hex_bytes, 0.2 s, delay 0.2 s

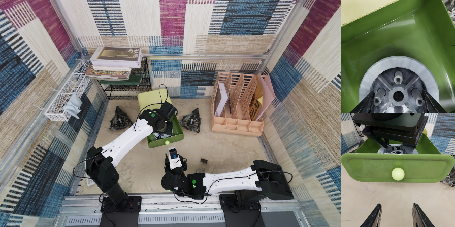R 0 695 285, -28 27 92, 96 -1 29, 43. L -44 683 431, 5 90 44, 99 1 -14, 63. Camera 884, 0 79 62, 100 0 0

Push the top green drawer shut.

8008008008008008008898D776E62A7FF85578AC50
